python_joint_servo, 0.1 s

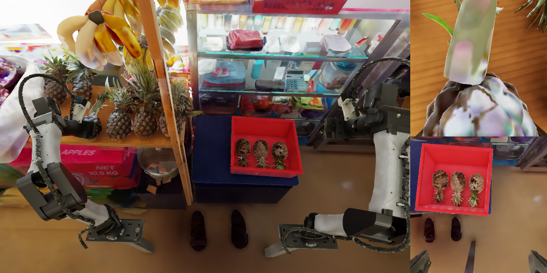R joints -12 77 98 -82 -6 -12, 283 -412 939, 49 1 -87, 3 -100 1, 93. L joints 30 86 75 -50 25 37, 351 493 829, 60 -15 -79, -23 -97 1, 76. Camera -154 16 1555, 55 2 -84, 3 -100 0
right.servo_j([-0.207, 1.352, 1.717, -1.437, -0.104, -0.207])
right.gripper.move(0.093)
left.servo_j([0.527, 1.506, 1.314, -0.870, 0.442, 0.641])
left.gripper.move(0.076)

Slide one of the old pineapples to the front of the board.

left.servo_j([0.524, 1.497, 1.314, -0.872, 0.481, 0.643])
left.gripper.move(0.036)
